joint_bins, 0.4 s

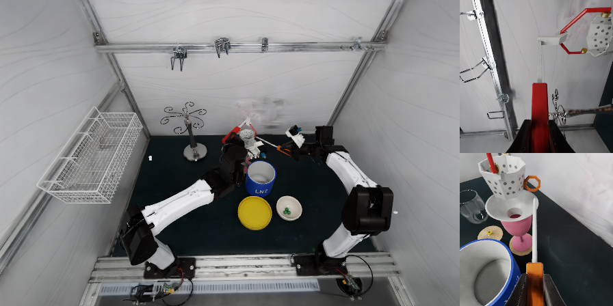R joints -2 97 80 -26 -47 -35, 444 -196 230, 51 72 -47, 82 -58 0, 18. L joints -52 88 77 7 -53 90, 376 44 377, 100 1 -4, -4 4 -100, 18. Camera -131 64 888, 64 -1 -77, -2 -100 0

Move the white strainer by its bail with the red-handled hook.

125 126 128 124 129 126 0 128 128 128 128 128 128 0
